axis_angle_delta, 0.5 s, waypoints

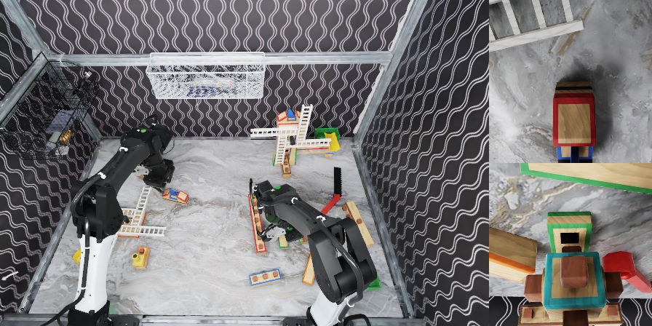R 279 -285 87, 13 -57 -81, 98 19 3, 13. L 445 193 89, 0 -1 -100, 96 -26 0, 45. Camera -101 -108 914, 62 1 -79, 1 -100 -1

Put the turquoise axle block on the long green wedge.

right position: -0.1 0.0 -0.7; rotation: -0.50 0.87 0.01 0.6; gripper: 0.0
left position: 0.0 0.0 0.0; rotation: 0.29 0.95 -0.10 0.1; gripper: 4.6
